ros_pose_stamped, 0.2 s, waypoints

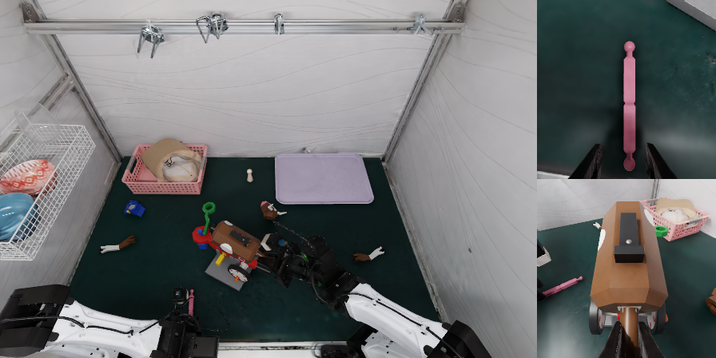R 219 -52 166, 44 82 -38, 89 -46 2, 16. L 81 165 25, 49 9 -87, 13 -99 -3, 37. Camera -125 -61 900, 65 -1 -76, -1 -100 0
right_pose: {position: {x: 0.2190, y: -0.0521, z: 0.1662}, orientation: {x: -0.707, y: -0.434, z: -0.482, w: 0.283}}
right_gripper: {position: 0.0157}
left_pose: {position: {x: 0.0810, y: 0.1646, z: 0.0251}, orientation: {x: -0.964, y: -0.057, z: -0.257, w: 0.030}}
left_gripper: {position: 0.0374}

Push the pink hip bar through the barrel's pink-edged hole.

right_pose: {position: {x: 0.2190, y: -0.0521, z: 0.1661}, orientation: {x: -0.707, y: -0.434, z: -0.481, w: 0.283}}
right_gripper: {position: 0.0000}
left_pose: {position: {x: 0.0852, y: 0.1576, z: 0.0171}, orientation: {x: -0.965, y: -0.056, z: -0.256, w: 0.017}}
left_gripper: {position: 0.0371}
